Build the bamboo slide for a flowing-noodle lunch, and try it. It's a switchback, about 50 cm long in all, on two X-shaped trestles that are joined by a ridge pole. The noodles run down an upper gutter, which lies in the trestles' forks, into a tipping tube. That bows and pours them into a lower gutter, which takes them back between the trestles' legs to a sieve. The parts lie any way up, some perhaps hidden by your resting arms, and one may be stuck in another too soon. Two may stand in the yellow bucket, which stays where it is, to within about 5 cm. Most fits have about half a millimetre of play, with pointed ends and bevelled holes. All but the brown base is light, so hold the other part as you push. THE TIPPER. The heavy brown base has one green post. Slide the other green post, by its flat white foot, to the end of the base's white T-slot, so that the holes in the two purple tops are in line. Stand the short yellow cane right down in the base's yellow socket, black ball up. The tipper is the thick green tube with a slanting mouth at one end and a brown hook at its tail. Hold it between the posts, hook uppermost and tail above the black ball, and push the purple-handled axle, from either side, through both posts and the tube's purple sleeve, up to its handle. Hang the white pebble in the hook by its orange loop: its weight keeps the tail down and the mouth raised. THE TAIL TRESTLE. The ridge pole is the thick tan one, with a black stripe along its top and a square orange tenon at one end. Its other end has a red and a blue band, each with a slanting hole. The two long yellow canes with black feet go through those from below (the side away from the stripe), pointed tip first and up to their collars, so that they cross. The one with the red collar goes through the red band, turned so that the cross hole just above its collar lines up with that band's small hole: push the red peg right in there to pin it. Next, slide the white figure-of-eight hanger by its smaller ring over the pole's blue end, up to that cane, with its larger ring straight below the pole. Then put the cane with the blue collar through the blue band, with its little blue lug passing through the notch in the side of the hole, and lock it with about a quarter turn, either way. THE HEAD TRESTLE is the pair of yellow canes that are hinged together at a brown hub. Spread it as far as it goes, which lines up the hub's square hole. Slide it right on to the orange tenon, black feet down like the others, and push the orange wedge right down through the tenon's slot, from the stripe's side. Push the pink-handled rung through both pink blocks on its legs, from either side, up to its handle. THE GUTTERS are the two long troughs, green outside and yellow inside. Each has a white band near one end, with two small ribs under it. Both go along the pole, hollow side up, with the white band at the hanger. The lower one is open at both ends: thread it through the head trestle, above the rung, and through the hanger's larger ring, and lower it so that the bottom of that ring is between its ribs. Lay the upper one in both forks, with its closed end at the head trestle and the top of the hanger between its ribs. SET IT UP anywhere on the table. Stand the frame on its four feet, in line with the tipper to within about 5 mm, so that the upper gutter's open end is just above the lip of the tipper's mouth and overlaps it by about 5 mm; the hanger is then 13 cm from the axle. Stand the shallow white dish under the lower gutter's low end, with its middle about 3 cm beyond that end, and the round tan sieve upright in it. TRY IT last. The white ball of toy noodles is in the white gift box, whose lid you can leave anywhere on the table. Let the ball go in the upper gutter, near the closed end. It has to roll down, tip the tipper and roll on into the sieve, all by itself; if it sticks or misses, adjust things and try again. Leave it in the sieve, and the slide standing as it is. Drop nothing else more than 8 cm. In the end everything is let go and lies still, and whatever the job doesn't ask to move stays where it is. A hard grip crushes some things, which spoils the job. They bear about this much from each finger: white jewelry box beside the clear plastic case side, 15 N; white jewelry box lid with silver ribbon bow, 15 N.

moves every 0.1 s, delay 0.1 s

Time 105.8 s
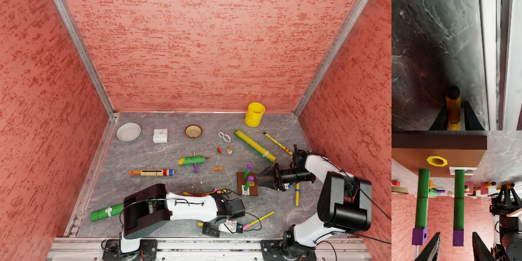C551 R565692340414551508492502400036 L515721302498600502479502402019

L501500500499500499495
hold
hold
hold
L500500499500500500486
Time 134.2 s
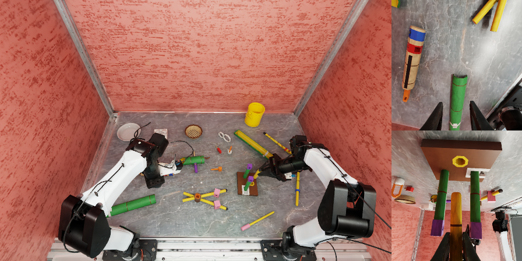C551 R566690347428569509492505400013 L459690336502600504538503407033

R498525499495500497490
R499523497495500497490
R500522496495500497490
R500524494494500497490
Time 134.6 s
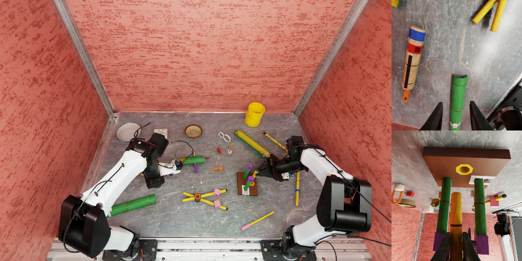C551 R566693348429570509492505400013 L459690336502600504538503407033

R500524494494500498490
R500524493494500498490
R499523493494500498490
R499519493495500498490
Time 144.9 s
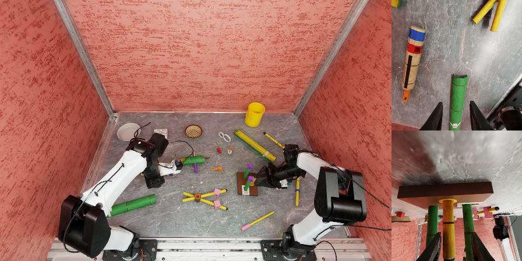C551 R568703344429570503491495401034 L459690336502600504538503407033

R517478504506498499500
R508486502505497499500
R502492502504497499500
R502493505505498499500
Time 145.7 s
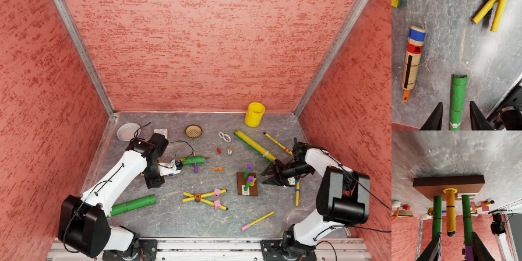C551 R573698344429570502492496400034 L459690336502600504538503407034

R502497506504500499500
R501498503
R501499502
R501499501
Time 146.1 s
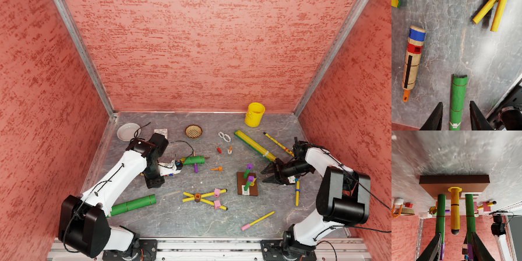C551 R573697345429570504493498400034 L459690336502600504538503407034

R500499501
hold
hold
hold
R504500501505498499500 L508497510499502495515
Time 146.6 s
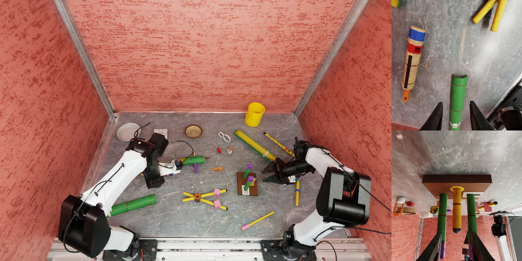C551 R573697346429570505493500400034 L459690336502600504538503407034

R509500503510496497500 L517493520499504489515
R514499505515494495507 L526492532499506483519
R516500505517492493507 L532492538500507479511
R511502502513493494500 L526495528501507483506
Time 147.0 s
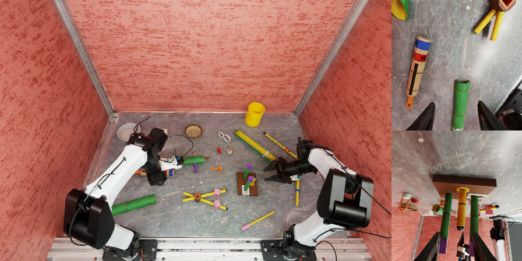C551 R576696348431572511495510401039 L462689341510600502536499407055

R511503502514492494505 L527498530502508482500
R512504503515491493505 L528501533503508480500
R511504502513492494500 L525501533503507481500
R511504504514490493500 L525505537505508480500
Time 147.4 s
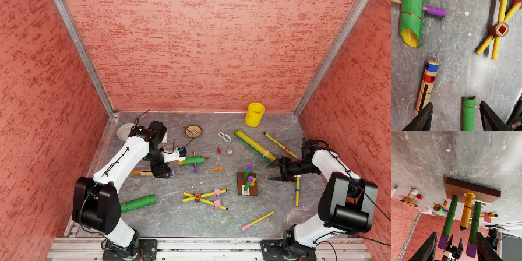C551 R580696349434574517503525403045 L468689350525597501531493405058

R510504505515489492500 L526506539507509478500
R508505504513490493500 L524505536507508480500
R506505506514488492500 L523507539508508479500
R503505508516486492500 L524507542510509477500
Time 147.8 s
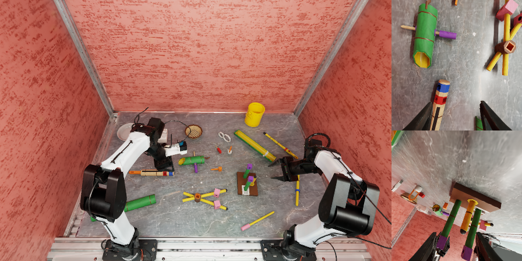C551 R583696351437575521514537408045 L473693359540592502525491404058

R502505506512488493500 L520503536509507481500
R500506508514486493500 L518505537511508480500
R500506510515484492500 L518505539512509478500
R499506514517482491500 L516517537512508478500
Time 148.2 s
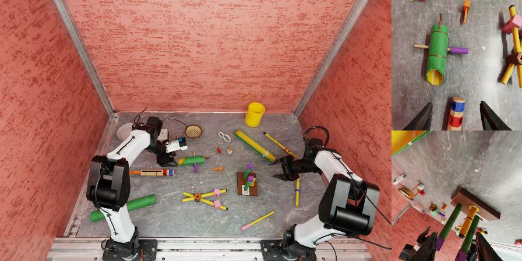C551 R585696353440576525528549418045 L477698369556583505518494402058

R498507516518481491500 L513528533511507481500
R498507513514485493500 L512522521509506486500
R499507515514484493500 L510519512506505490500
R498508517515483492500 L509516509505504492500
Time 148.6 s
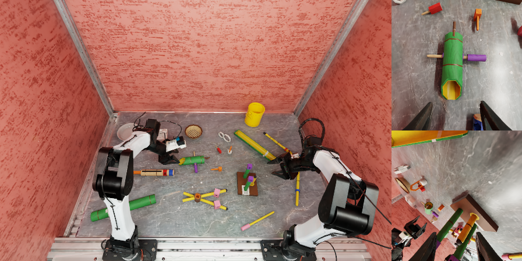C551 R585697356441576527542557430045 L479705376565575508514498401058

R497508519517481491500 L507513506503503493500
R497507521519480490500 L505511503501502494500
R498505522519479489500 L504507502501502495500
R498505523520479489500 L504504501501502496500
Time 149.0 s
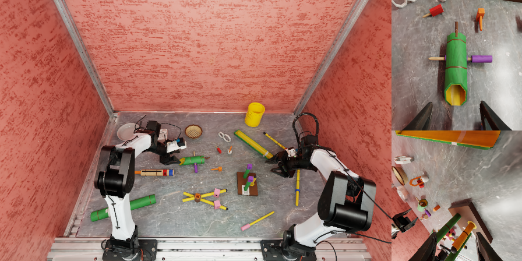C551 R584698360442577529557563447045 L480708377567573510513501401058

R497505523520479489500 L504504500500502496500
R496506522520479489500 L504505499499502496500
R496505522520479489500 L503505499499501497500
R496505524520479489500 L502504499
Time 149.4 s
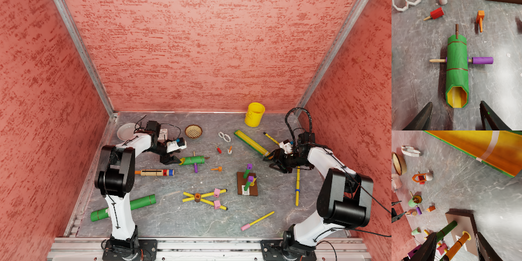C551 R583699364444577531571564471045 L481708378569572509512502401058

R496504524520479489500
R495504524520479488500
R495504523521479488500
R494504523521479488500
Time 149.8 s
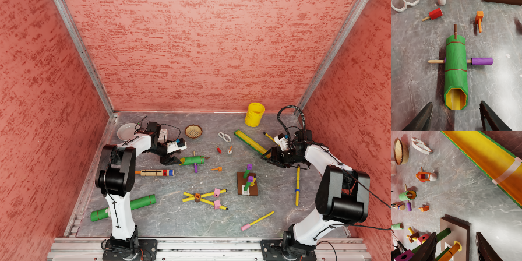C551 R582699370445577534581559496045 L481709378570571509511501401058

R494504523520479489500
R494504524520480489500
R494504524520480488500
R493504524521480488500
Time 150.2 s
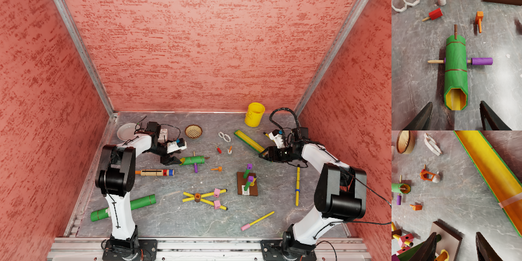C551 R581699374446576537584549522045 L481709378570571509511501401058

R491504524521479488500
R489504524520479489500
R485505525520478489500
R481507524519478490500
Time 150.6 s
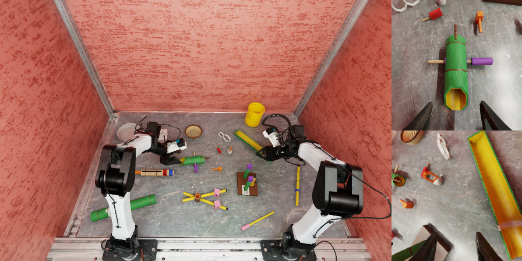C551 R579700379447575540582534546045 L481709378570571509511501401058

R474510523518477491500
R469512522517476492500
R464514521516476493500
R464513519515478494500
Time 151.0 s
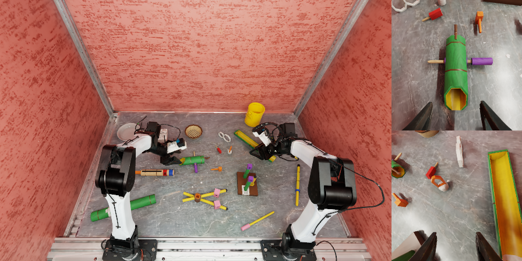C551 R570702385444573538569518570045 L481709378570571509511501401058

R472511515512483496500
R476510513511485497500
R480509512509488497500
R480509511508489498500
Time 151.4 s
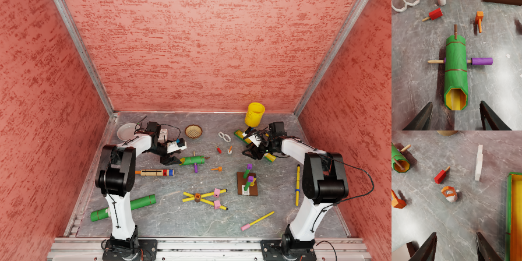C551 R563704387441573535559509580045 L481709378570571509511501401058

R482509509506491499500
R485509508506492499500
R487508508505493499500
R486508507505493500500
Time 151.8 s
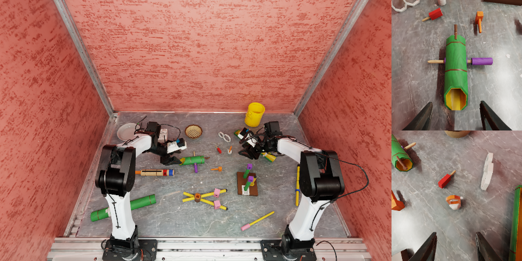C551 R558706389440572534552504585045 L481709378570571509511501401058

R486508507504493500500
R486509507504494500500
R487509507503494500500
R489508506503495500500
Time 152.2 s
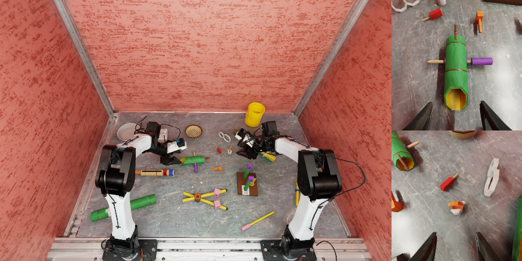C551 R556706389439572533548500588045 L481709378570571509511501401058

R492507506502497501500
R494506505
R494506504
R494507504
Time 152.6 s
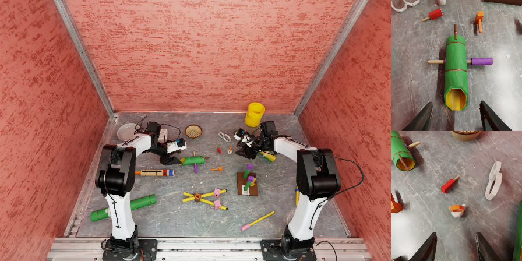C551 R555706390439572533546499589045 L481709378570571509511501401058

R494507504
R495506503
R496503502
R497499502
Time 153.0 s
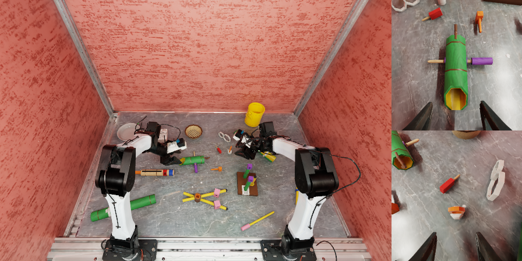C551 R554709390438572532546499589045 L481709378570571509511501401058

R498497501
R498498500
hold
hold
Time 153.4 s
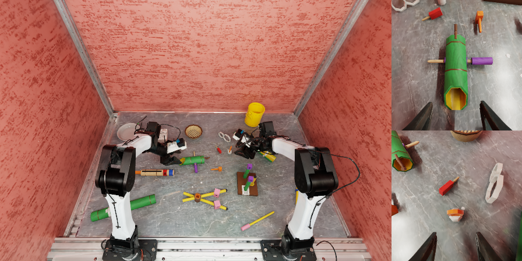C551 R554708391438571533545498589045 L481709378570571509511501401058

hold
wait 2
L507507500
L514513500
L513514501500501500500
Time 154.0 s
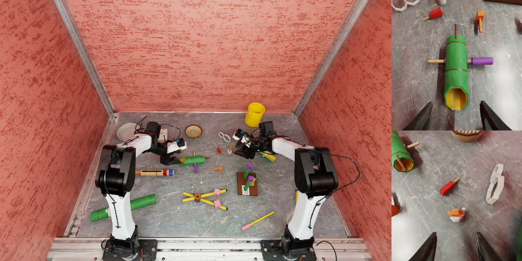C551 R553708391437571533545498589045 L481709378570571509512501401058

L515518499
L514518499
L513517500
L510513499
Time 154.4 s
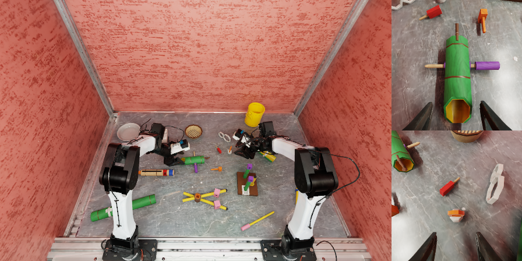C551 R553708391437571533545498589045 L485713379570571509511501401058

L509512498
L507511498
L508512498
L509513497
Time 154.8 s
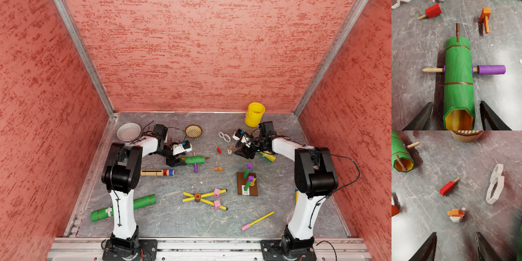C551 R553708391437571533545498589045 L487715379570571509511501401058

L509514497
L509513497
L506511497
L504508497
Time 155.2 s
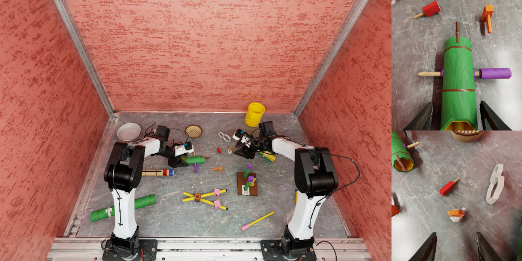C551 R553708391437571533545498589045 L489718379570571509511501401058

L503506497500500500485
L503506497500500500485
L502506496500500500491
L502505496
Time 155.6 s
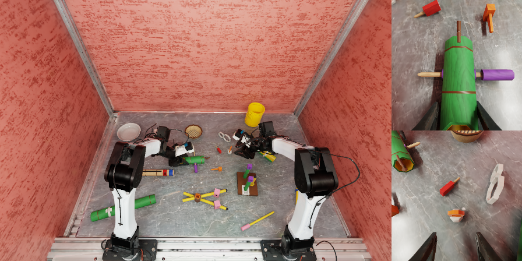C551 R553708391437571533545498589045 L490719379570571509512501401044

L501502498
hold
L501499501500500499493
L500500500500500500493
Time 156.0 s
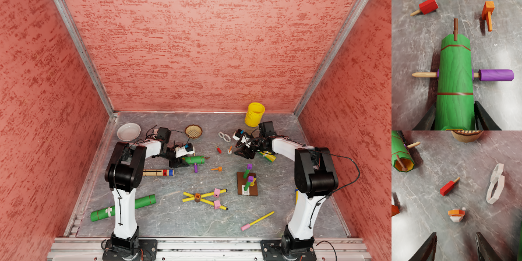C551 R553708391437571533545499589045 L490720379570571509512501401042

hold
hold
hold
hold
L500500500500500500462
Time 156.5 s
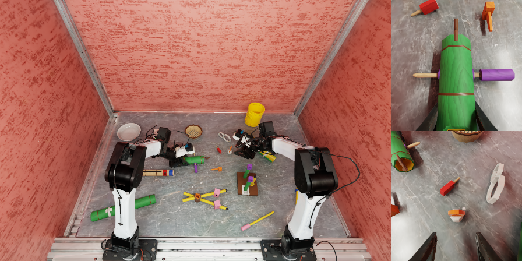C551 R553708391437571533545499589045 L490719379570571509512502401038

L500500500500500500462
L500500499500500500463
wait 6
R495507502
R490514505
R490514505
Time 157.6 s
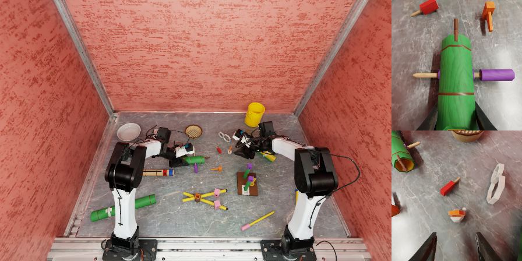C551 R553708391437571532545499590045 L490720379570571509512502401038

R490517507
R493514509501503499500
R493514511502503499500
R496511509502503499500
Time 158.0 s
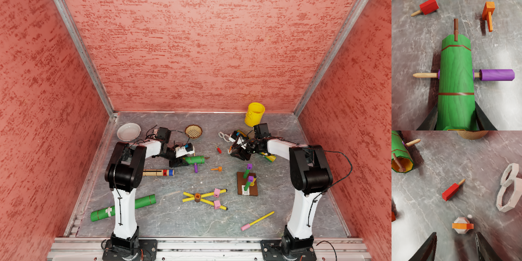C551 R549713391436571530544500590045 L490720379570571509512502401038

R497511509502503499500
R498509508502503499500
R498510508501503499500
R497511507
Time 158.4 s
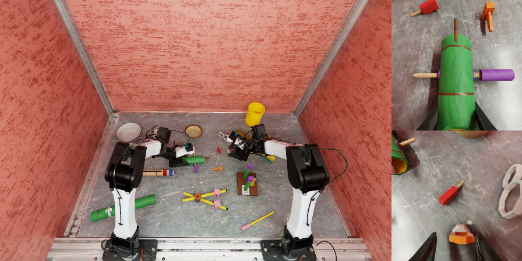C551 R547715392437571531544500590045 L490720379570571509512502401038

R497512507
R497510508502502499500
R498507508502502499500
R500504508503502499500
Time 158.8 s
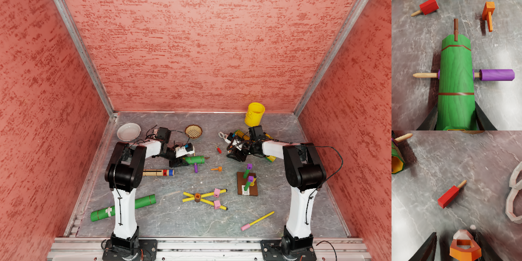C551 R545718393437571531545501589045 L490720379570571509512502401038

R501502507502502499483
R502502507502502499483
R502502506502502499490
R502502506502502499500
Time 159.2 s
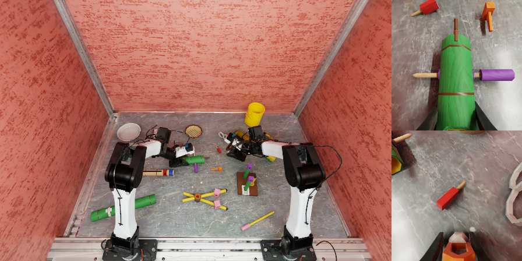C551 R545718393437571531545500589028 L490720379570571509512502401038

R502502505
R501502503
R501501501500501499493
R501501500500500500493
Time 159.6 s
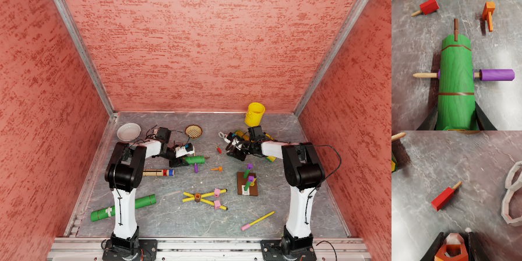C551 R545719394438571533546499589026 L490720379570571509512502401038

hold
hold
hold
hold
R500500499500500500478
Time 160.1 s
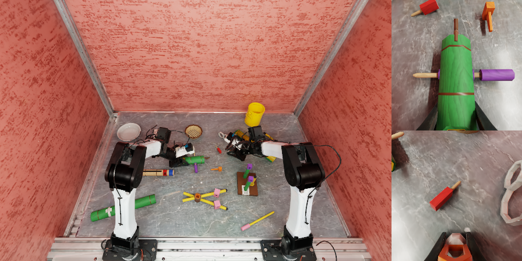C551 R545719395438571534546499589022 L490720379570571509512502401038

R500500499500500500478
R500500499500500500480
R500500499500500500480
R500500499500500500480
hold
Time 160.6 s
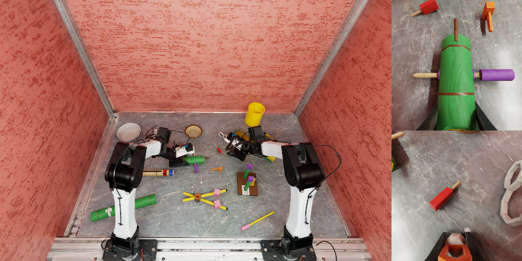C551 R545719395438571534546498589021 L490720379570571509512502401038

hold
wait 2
R503489499 L501487499
R507478500500501499490 L502474498
R515469500502501498490 L507459496500501500490
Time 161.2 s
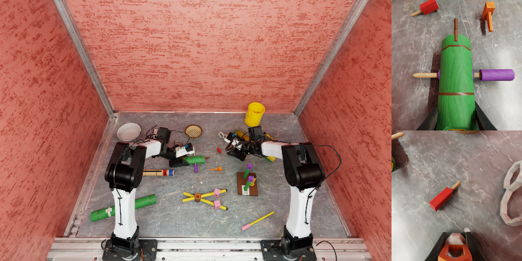C551 R545719395438571534546498589021 L490719378570571509512501401038

R522460501504501497490 L512445494501502501490
R532456506508501496490 L519434497503502500490
R538458507510501495490 L521431497504502500490
R537463506511500494490 L519438495503501500490
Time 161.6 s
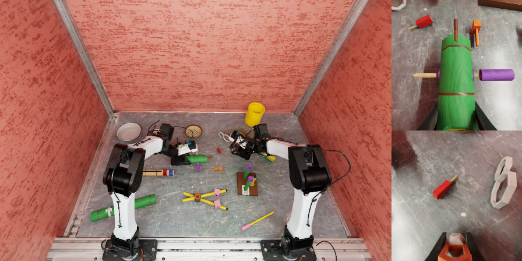C551 R552713393440572534548498588021 L494710376569572506509499400038

R537468501510499493490 L519444492502501501490
R537471497510498493490 L519447490
R537473494509498492490 L520447491502500502490
R537477488507497492490 L523445490503500502490
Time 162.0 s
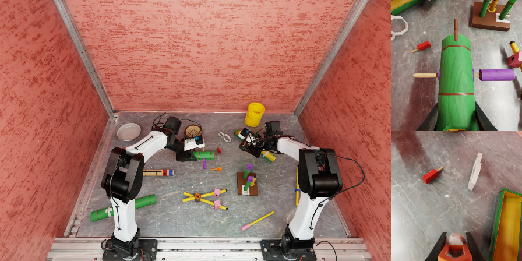C551 R564707394444572540549489587021 L501698373567574504507499400038

R536480482505496492490 L525445490503501502490
R533482479504495492490 L524448489503501501490
R531483474503493493490 L526452487503501501490
R528483470502491493490 L527455485503500502490
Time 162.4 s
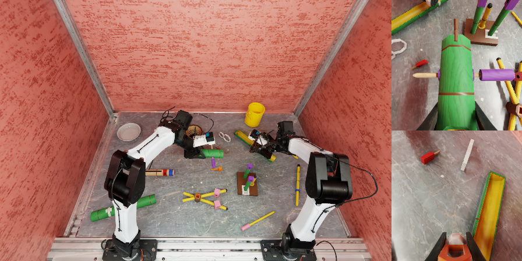C551 R575703390449575542547483587021 L511687369565576502503499400038

R525484468501491494490 L527458485503500502490
R521483463499489496490 L530459485503501502490
R518483458499488498490 L530463486502501502490
R515483457498488499490 L529469488501500503490
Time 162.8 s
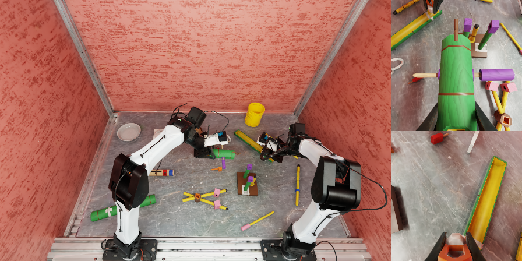C551 R584701382451578539540481590021 L521677364563578501500502400038

R512481454498487500490 L531481486500500504490
R509479451498487501490 L532489485499500505490
R506480455499488502490 L528491487499500504490
R501479455498488504490 L530496488500500504490
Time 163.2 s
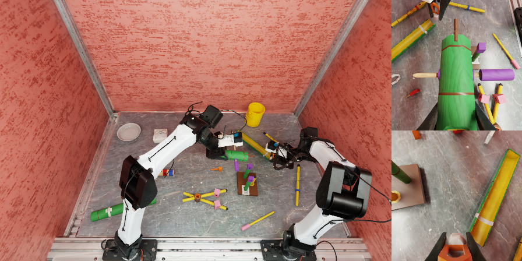C551 R591698370450580532532482593021 L533672358560580499496502400038

R495479455497487506490 L530502489501500503490
R493481460497488507490 L526504491
R488481464497489508490 L524508493501500502490
R485481469497490509490 L522506497
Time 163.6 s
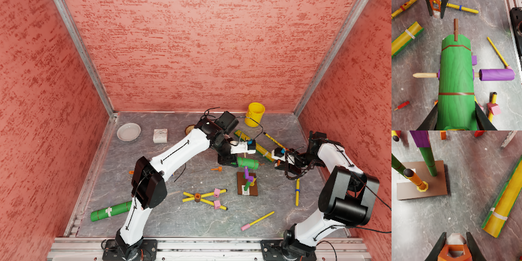C551 R592695359444579524522486597021 L543677351555583495493499400038

R484481473496491509490 L521504501504499499490
R486482478497494508490 L518500502504499498490
R486482481497495508490 L514498504504499498490
R486482484497495508490 L510497507504499497490
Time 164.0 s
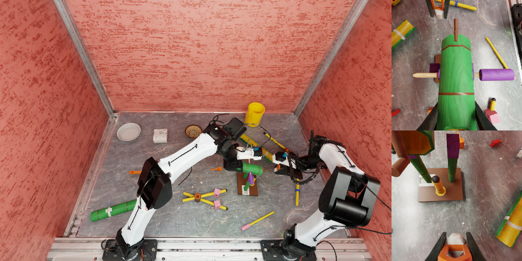C551 R588693353438577516515491598021 L547681348553585494492498400038

R486482486496496508490 L508497509504499497490
R486482487496496507490 L507496508504499496490
R487483489497496507490 L506498507503499497490
R487484490497496507490 L505499505503500498490
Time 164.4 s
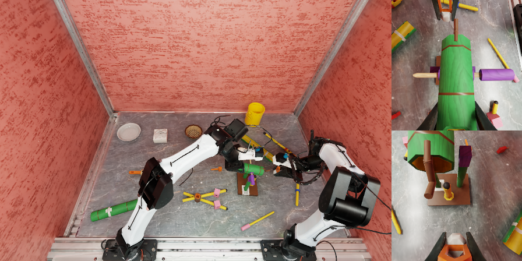C551 R587692350435575512513495599021 L548682349553585495493499400038

R486484490496496507490 L506497505503500497490
R488485491496497507490 L506498505503500497490
R490486493497498506490 L505497504503500498490
R492488494497499505490 L505495504502500498490
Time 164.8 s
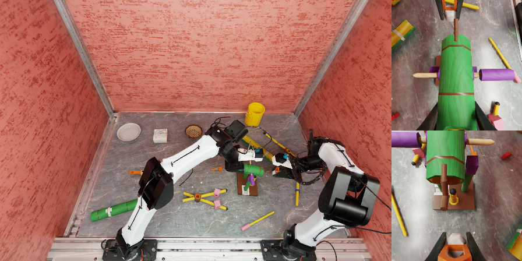C551 R584691349433574509510497599021 L548683349553585496493499400038

R493489495498499505490 L505494504503500497490
R494489496498499504490 L505493505503500497490
R494489496498499504490 L505493505502500497490
R494489496498499504490 L504494504502500498490
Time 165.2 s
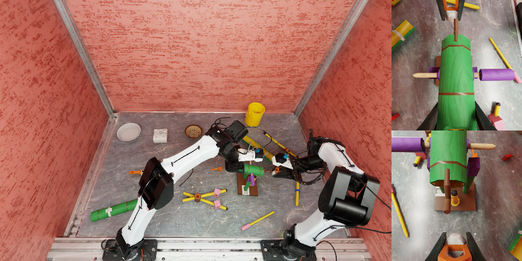C551 R584690348432573508510497600021 L549684349553584496493500400038

R495491497498499504490 L503494504
R496494497498500503490 L503494503
R498497497 L503495503
R499499498 L501498502
